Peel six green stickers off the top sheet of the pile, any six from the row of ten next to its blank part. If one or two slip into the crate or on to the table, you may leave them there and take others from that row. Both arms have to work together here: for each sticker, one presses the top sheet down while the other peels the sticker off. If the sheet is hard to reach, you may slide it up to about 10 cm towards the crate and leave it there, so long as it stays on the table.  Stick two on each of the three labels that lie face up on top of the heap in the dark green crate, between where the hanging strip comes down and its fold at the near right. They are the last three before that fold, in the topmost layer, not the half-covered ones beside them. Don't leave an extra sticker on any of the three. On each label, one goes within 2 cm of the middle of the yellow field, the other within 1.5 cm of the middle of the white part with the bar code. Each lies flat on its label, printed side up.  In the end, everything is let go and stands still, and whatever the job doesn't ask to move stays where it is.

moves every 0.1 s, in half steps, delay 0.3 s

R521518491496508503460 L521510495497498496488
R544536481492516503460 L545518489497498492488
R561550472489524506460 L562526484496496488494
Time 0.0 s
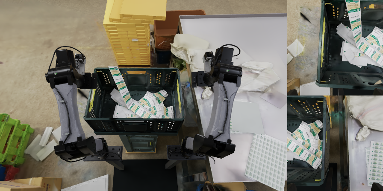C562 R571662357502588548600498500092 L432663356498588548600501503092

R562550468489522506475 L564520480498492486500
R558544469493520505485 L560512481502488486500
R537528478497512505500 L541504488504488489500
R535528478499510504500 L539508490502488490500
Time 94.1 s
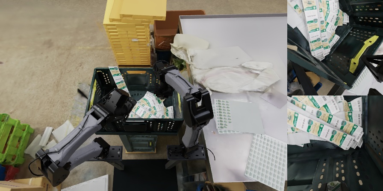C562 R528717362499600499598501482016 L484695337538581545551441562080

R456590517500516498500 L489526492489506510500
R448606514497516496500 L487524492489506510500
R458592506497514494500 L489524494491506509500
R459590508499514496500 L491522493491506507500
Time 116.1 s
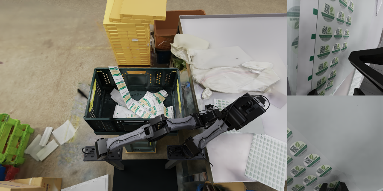C562 R639743336505600504566500425016 L624743332584553511553415506045

L491526497497500507500
L491526497497500507500
R502490498 L494512499499500504500
R506480497 L496496499498500502500
R508470497 L498466500500500498500
R516462498 L500438502501500496500
R522458501 L503418504501500494500
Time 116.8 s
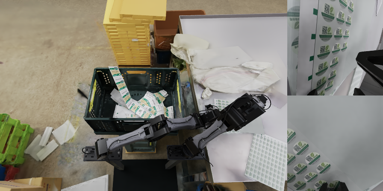C562 R639742336505600503566499425016 L624743332584553511553415506045

R524452500 L497390507501498492500
R522450499 L491360509502498490500
R518458499 L493362509502498490500
R516454498 L490346512504498485500
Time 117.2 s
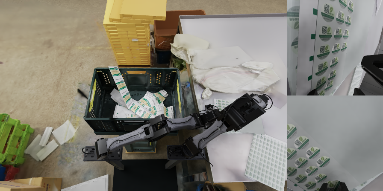C562 R640739335504600503565499424016 L624743332584553511553415506045

R514464498 L500346514505498479500
R514472500 L506346515507498477500
R512478502501496496500 L519346519508498472500
R512482502501494496500 L521344521508498470500
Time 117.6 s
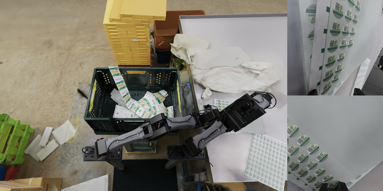C562 R640734335504600502564499424016 L619743330580559510559420508045

R515482504503496495500 L521344521508498470500
R515482504503496495500 L521344519508498470500
R515484504503496495500 L525346516508500470500
R509488503 L524358514506500473500
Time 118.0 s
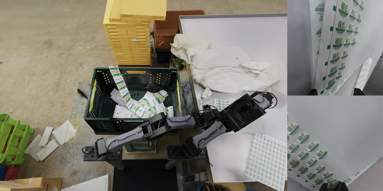C562 R640734335503600502565499424016 L618743330579560509560420508045

R504480501 L508368513507500477500
R492468503500496500500 L487380510505500481500
R484456504500492500500 L467396509504500487500
R463456512500488502500 L456410503503500491500
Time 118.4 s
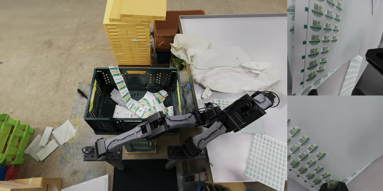C562 R642731335505600503566499425016 L620732331583555510554416507045

R448464516498484502500 L451420499501500494500
R448480518497486505500 L461442498
R436492520497484507500 L457444497
R425504516493484509500 L447448496500500500500
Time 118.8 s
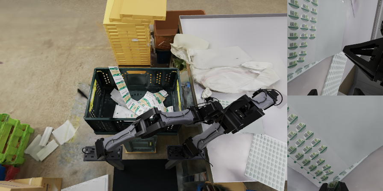C562 R641724335507600504568498427016 L615715332586550513550413506045

R427510511493486509500 L446458494
R423510514493484509500 L443450495501500504500
R425510514493484509500 L436452494499500506500
R429512511493486507500 L432468492500500510500
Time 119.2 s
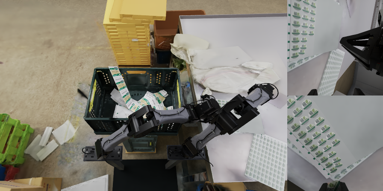C562 R632719340507600505575498434016 L605706331586550514549413506045

R427512511493486507500 L424474493498498512500
R425512510493486507500 L418482494496496515500
R429510509493488507500 L418490494495496517500
R427510509493488507500 L415494499494494515500
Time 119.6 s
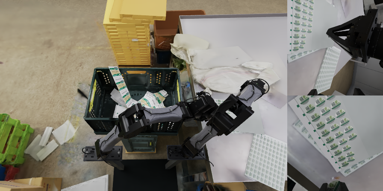C562 R623717343506600505581498441016 L597695330586549515549413506045

R427510509493490507500 L411498502494492515500
R428512507491490507500 L409506502493490517500
R428512507491492507500 L408510506493486517500
R430512505491492507500 L404514509492482515500
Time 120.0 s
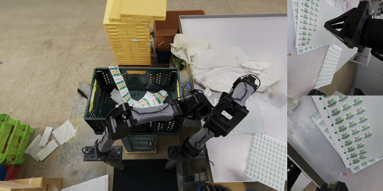C562 R615715346505600506586498448016 L586690329584552516551414508045

R428512503491492507500 L401522511491480518500
R430512503491492507500 L399526514488478516500
R430512503491492505500 L399526516488476516500
R430512503489492506500 L397530514488476516500
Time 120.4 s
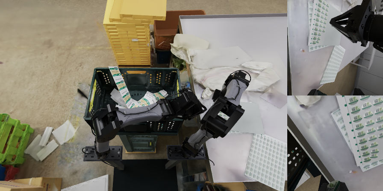C562 R605714350504600505590499457016 L570688330581556520554417512045

R447516498489496506500 L425530512490480514500
R449516496491496505500 L425530510490480514500
R447512498491496505500 L419534511488478516500
R436510504491492505500 L401536511487476518500
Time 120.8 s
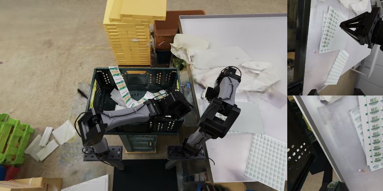C562 R597712353503600505593499463016 L557687331577558525555419518045

R445510500490494503500 L419530512490480516500
R447510500492496503500 L419530511490480516500
R444506503494496503500 L414536509488478516500
R434504506494492503500 L398542510487476518500
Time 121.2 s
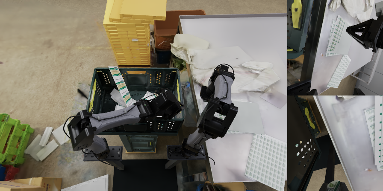C562 R588712355501600503595500470016 L544687333573561530556421525045

R444506503494496503500 L416536509488478516500
R442506503492496503500 L416536507488478516500
R438504505494496503500 L414540507487478518500
R424502508494494503500 L398544508485476521500
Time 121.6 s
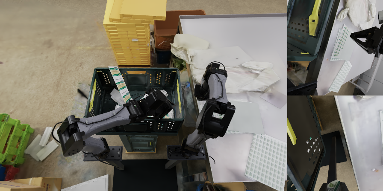C562 R581711357501600503597500475016 L534688334569563535555422531045

R438502507496496501500 L414538507487478518500
R434502508496498501500 L413542501485480521500
R428502507496498501500 L409548500483478521500
R414502509496496501500 L397554500481476523500
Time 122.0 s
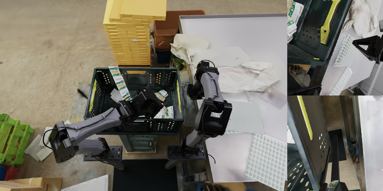C562 R570711358500600501599500483016 L521688337564566540554425538045

R434506506 L417548497483482521500
R434510506496500501500 L424548491483484521500
R428514505494500501500 L425550489481486523500
R414516507494496501500 L415554487480484525500
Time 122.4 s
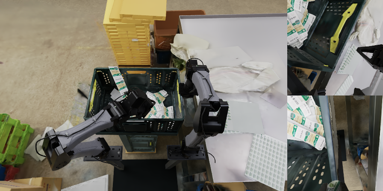C562 R558709360500600502599500490016 L508690338557570544552428546045

R430518507492498499500 L431546486483488521500
R434534504490500500500 L439544483483492521500
R432544504490502500500 L440544481483494521500
R418552507492500499500 L436544481483494521500
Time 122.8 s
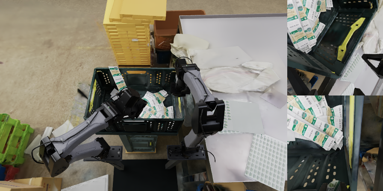C562 R546708361499600504600501496016 L499692339550574546551432553045

R433546510 L450540479483498519500
R442558517 L458538478482500517500
R445570521500506500500 L462538478482502517500
R438588520 L458536478482500515500
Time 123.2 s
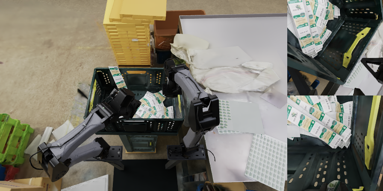C562 R537711360500600500600500499016 L492693339544576547551435556045

R449582512 L466532477484502513500
R458592506496504499500 L470532476484502513500
R464602504496506499500 L474534476484502513500
R458618500496506499500 L472534476484502513500
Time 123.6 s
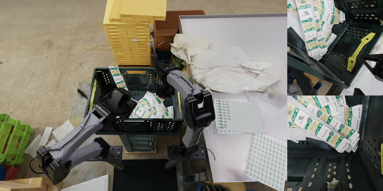C562 R528718363499600501600501500016 L486694339540579547552438559045

R465602497496504499500 L476532477484502513500
R465600499496506499500 L478532477483502511500
R464600502498506500500 L480530477483504511500
R457616498496506499500 L479530479483502511500
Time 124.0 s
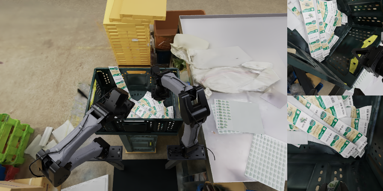C562 R523729363500600500600500500016 L484695339539580546553440560045

R468602491496504499500 L483528478485502510500
R468600491496504499500 L484528478485504508500
R467602493498506498500 L484526478485504508500
R460616492496506499500 L485526480485502508500
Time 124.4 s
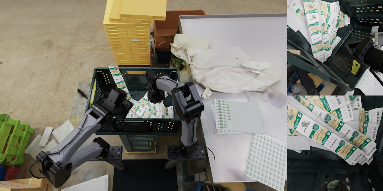C562 R518740365499600501600501500016 L482696338537581545554442561045

R470600488496506499500 L487528480485502508500
R472598490496506499500 L489526479485504508500
R469598493 L489526479485504508500
R464616489 L489526479485502508500
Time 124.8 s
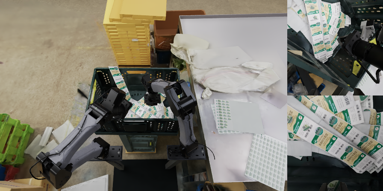C562 R514749365500600501600500500016 L481696338537581545554442561045

R470594490 L491526479485502508500
R473590498 L491522483487502506500
R474588504503504504500 L494518487491502505500
R476600502 L495514493492502503500
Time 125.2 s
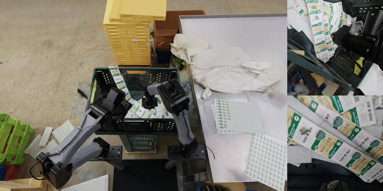C562 R510763364501600498600499500016 L480697337536583543555444562045

R482588491 L497510496
R486578488 L500504500
R487568492
R489568494
